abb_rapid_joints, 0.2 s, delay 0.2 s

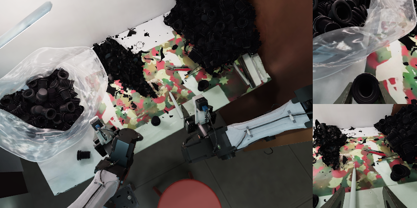R joints 82 87 36 -34 69 85, 185 -113 92, 93 -10 -35, -10 -99 0, 58. L joints -48 77 16 10 -50 -39, 261 213 44, 84 21 -51, 20 -98 -6, 37. Camera 51 91 798, 26 -13 -96, -45 -89 0
T_ROB_R: MoveAbsJ [82.1,87.4,36.4,-34.3,69.3,85.2], vmax, fine, tool0;
T_ROB_R: g_MoveTo 58.1;
T_ROB_L: MoveAbsJ [-48.2,77.3,16.0,10.1,-49.6,-39.0], vmax, fine, tool0;
T_ROB_L: g_MoveTo 36.9;

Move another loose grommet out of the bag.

T_ROB_R: g_MoveTo 57.5;
T_ROB_L: MoveAbsJ [-48.2,68.3,30.0,-25.6,-35.7,-44.1], vmax, fine, tool0;
T_ROB_L: g_MoveTo 33.4;
